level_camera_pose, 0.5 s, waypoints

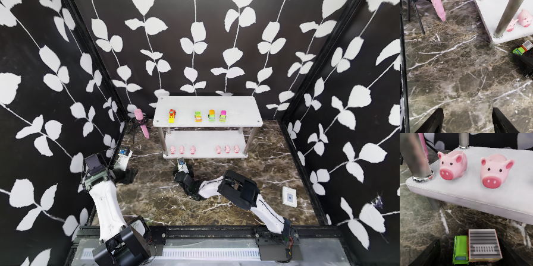R -100 881 456, -34 36 87, 93 2 36, 66. L -319 727 355, 16 77 62, 97 0 -24, 57. Camera 906, 1 78 63, 100 -1 0
R475720364466536587593502536066 L420682339516577562597500476057

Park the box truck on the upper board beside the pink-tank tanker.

R475721365466536587593501536057 L420682339516577562597500475058
